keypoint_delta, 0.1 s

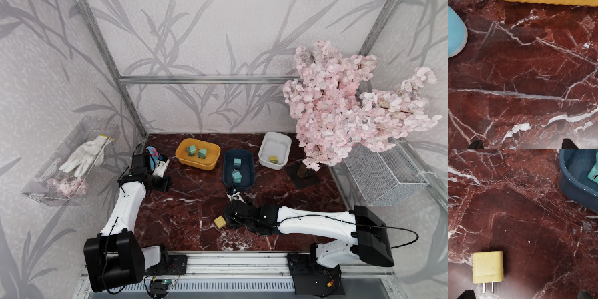R 44 750 293, -33 78 53, 87 2 50, 75. L -270 735 418, 12 86 49, 97 0 -23, 56. Camera 879, 0 77 64, 100 0 0

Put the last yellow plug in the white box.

R466525466516522474512516480 L500500500496500501505500499
